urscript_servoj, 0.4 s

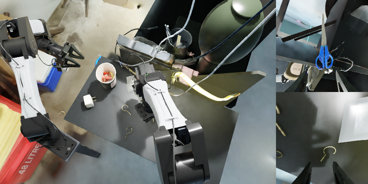R joints 43 119 84 -64 3 -19, 262 -31 34, -8 -13 -99, 88 -47 0, 43. L joints 42 157 107 -90 54 -56, 338 383 -26, 21 -90 -38, 87 35 -35, 55. Camera 65 -83 807, 31 18 -93, 50 -87 0
servoj([0.7437, 2.0734, 1.4690, -1.1097, 0.0453, -0.3329]) # right
rq_move(137) # right
servoj([0.7394, 2.7430, 1.8627, -1.5634, 0.9446, -0.9806]) # left
rq_move(103) # left

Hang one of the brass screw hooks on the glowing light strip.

servoj([0.7194, 2.1248, 1.5038, -1.0947, 0.0462, -0.3377]) # right
rq_move(139) # right
rq_move(101) # left
